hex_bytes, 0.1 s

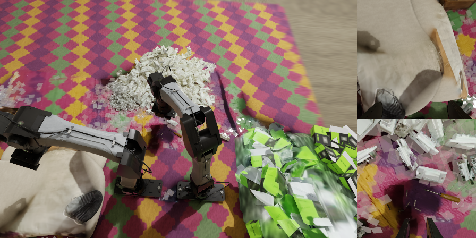R -41 799 481, -1 100 9, 96 3 -27, 21. L -432 615 238, -44 89 12, 23 -1 97, 75. Camera 907, 2 86 51, 100 -2 0

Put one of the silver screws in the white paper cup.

7E47BC8A27F77DA80AC697E47598248497FF77B321
